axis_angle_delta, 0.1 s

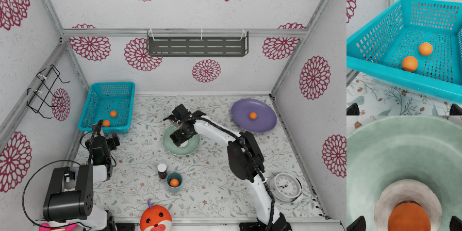R 416 12 42, 25 19 -95, 61 -79 0, 86. L 391 392 106, 89 32 -33, 34 -94 0, 92. Camera -109 53 880, 63 0 -78, 0 -100 0

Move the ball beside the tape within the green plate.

right position: 0.3 0.1 0.3; rotation: 0.60 -0.80 0.03 1.1; gripper: 8.6
left position: 0.0 0.0 0.0
